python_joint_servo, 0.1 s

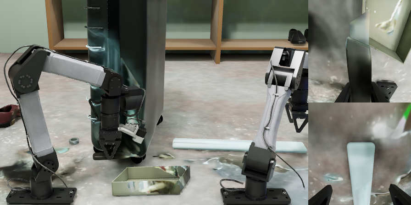R joints -34 122 110 -78 1 61, 342 -547 106, -1 1 -100, -100 8 1, 92. L joints -63 81 60 -70 0 20, 104 125 101, -1 4 -100, -99 -12 1, 30. Camera -1019 -22 663, 94 0 -33, 1 -100 0
right.servo_j([-0.589, 2.126, 1.917, -1.360, 0.010, 1.061])
right.gripper.move(0.092)
left.servo_j([-1.100, 1.419, 1.041, -1.223, 0.007, 0.352])
left.gripper.move(0.030)

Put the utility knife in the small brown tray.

left.servo_j([-1.190, 1.503, 1.113, -1.179, 0.012, 0.158])
left.gripper.move(0.020)
